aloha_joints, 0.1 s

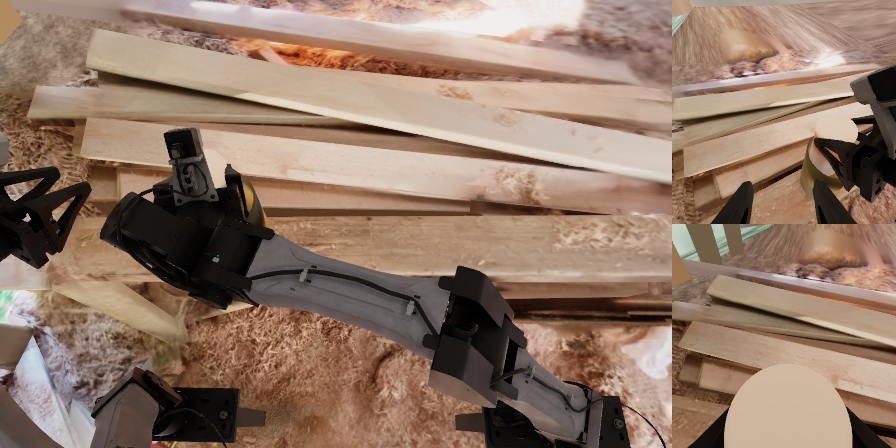R joints 72 131 126 -33 52 37, 308 215 232, 90 20 -39, 18 -98 -7, 62. L joints 48 56 69 -65 64 51, 239 341 331, 85 -40 -35, -44 -90 -3, 45. Camera -8 -5 763, 41 6 -91, 2 -100 -5
[0.829, 0.976, 1.208, -1.130, 1.124, 0.886, 0.49, 1.255, 2.295, 2.197, -0.573, 0.916, 0.648, 0.67]

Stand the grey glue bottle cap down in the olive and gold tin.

[0.829, 0.976, 1.208, -1.130, 1.124, 0.886, 0.50, 1.262, 2.330, 2.153, -0.546, 0.963, 0.616, 0.24]
